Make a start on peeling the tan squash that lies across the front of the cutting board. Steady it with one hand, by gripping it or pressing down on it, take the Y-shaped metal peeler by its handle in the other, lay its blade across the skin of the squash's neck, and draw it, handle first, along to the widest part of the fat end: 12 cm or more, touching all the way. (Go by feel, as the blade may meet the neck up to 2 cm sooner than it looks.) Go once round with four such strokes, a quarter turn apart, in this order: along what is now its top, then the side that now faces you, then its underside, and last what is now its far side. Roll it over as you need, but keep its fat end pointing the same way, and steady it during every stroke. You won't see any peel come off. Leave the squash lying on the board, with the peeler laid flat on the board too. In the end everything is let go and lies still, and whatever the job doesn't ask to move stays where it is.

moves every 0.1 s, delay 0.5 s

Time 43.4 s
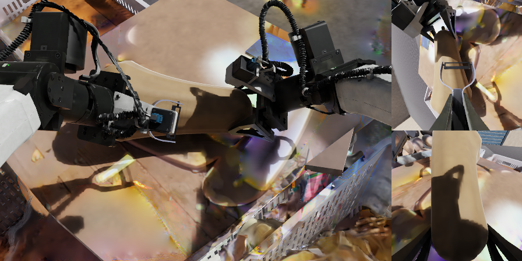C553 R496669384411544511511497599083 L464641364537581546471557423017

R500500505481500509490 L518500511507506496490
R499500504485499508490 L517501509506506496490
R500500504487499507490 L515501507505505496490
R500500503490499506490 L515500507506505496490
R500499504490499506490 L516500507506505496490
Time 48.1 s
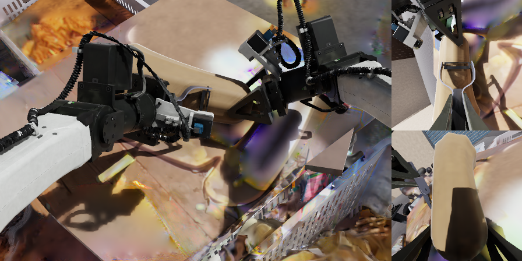C553 R497669388404530499514548587082 L474650376536568564472573438017

R499499500503498503490 L488494508502497500490
R499499499503498503490 L483489511502497498490
R499499499503498503490 L475486513502497497490
R499499499503498502490 L468485514502498496490
R499499498502498502490 L463486514503498496490
R499500498502498501490 L461487513503499497490
R499500498 L458488511503499497490
R500499498 L455488511503499498490
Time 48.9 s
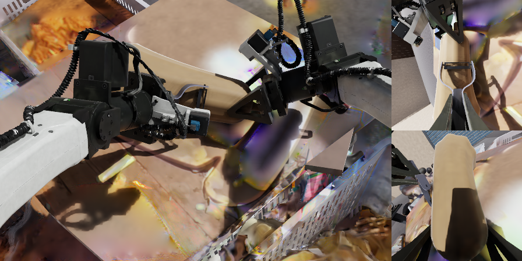C553 R497669389404529499513547587082 L471649377537568564473573437017

L455489509503499498490
L456489508503499498490
R499500498 L460490506503499498490
R499500498 L462490504503499498490
L464491504503498498490
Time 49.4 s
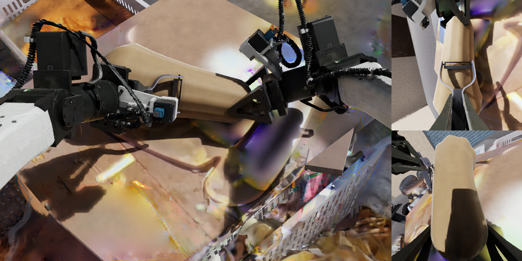C553 R497669389404528499513546588082 L459645380541565564479575437017

L465492505504497499490
R500499498 L473493505504497500490
R500499498 L480494505504497501490
L488495505504498502490
R500499498 L491495505504499502490
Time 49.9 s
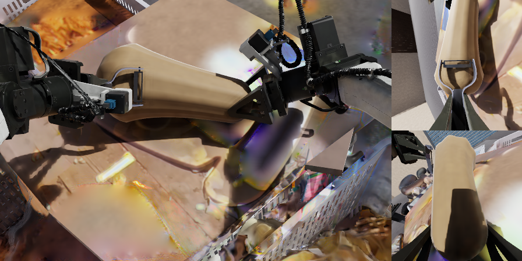C553 R497669389404528499513545588082 L442642382541563566485576437017

L493495505504499502490
L494495505504499502490
L494495505504500502490
L494495505504500502490
L494495505504499502490
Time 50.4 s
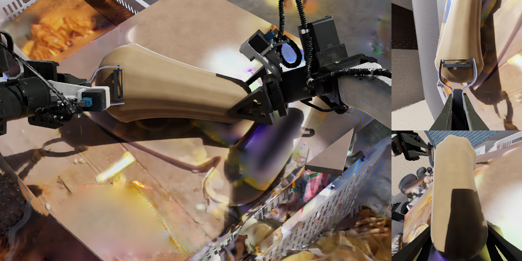C553 R497669389404528499512544589082 L436641382540562568488577437017

L494495505504499502490
L494495505504499502490
L494495505504499502490
L494495505504499502490
L494495505504499502490
L494495505504499502490
L494495505504499502490
L493495493504499502490
L491495481504499502490
L495487468503500502490
L503479459
R500497500499500501514 L520471462503506498490
R501496501499500501513 L535467466504511495490
R506493500499500500512 L539475475503513493490
R509495502499504496500 L539488480500513493490
R517490502502506493500 L540496482498513492490
R526485502504509491500 L540497482498514492490
